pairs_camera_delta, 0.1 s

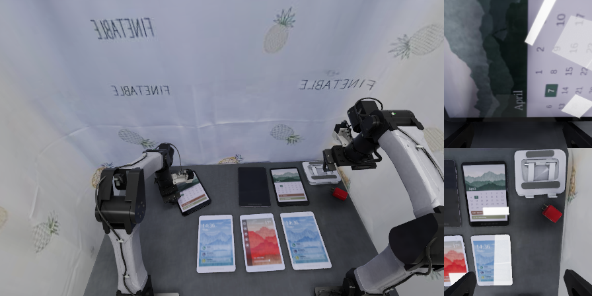R 385 62 688, 3 49 87, 100 -4 -1, 91. L -221 195 905, 2 66 75, 45 66 -60, 91. Camera 812, -3 -67 -74

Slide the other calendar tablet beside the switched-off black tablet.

R: position x=+0 y=+0 z=+0 rotation rx=+0.1 ry=+0.1 rz=+0.1 grip=+1 | L: position x=+19 y=-5 z=+7 rotation rx=-0.9 ry=+4.3 rz=+4.7 grip=+1
